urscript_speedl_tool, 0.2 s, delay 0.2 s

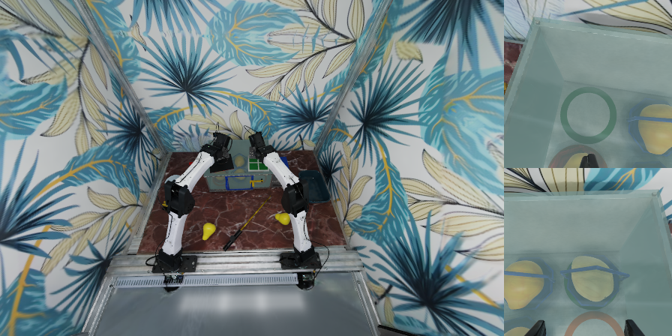R 56 714 663, 0 71 71, 100 -1 1, 56. L -175 717 653, -16 72 68, 97 0 23, 0. Camera 923, 2 80 60, 100 -3 0

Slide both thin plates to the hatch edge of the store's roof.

speedl(in_tool([-0.002, 0.000, 0.000, 0.01, 0.01, 0.00]), a=5) # right
rq_move(106) # right
speedl(in_tool([0.000, 0.000, 0.000, 0.00, 0.00, 0.00]), a=5) # left
rq_move(255) # left
